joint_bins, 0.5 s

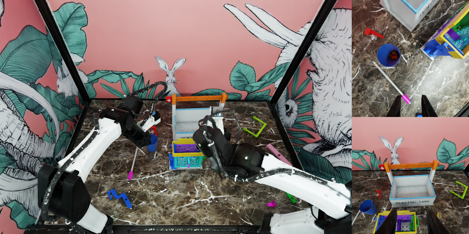R joints 61 76 75 -36 55 34, 283 -75 341, 94 1 -35, 0 -100 -3, 40. L joints -19 88 81 -62 11 24, 314 160 200, 25 -30 -92, -71 -71 4, 26. Camera -136 48 887, 64 -1 -76, 0 -100 1

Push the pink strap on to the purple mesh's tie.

95 146 137 117 109 94 130 128 128 128 128 128 128 72
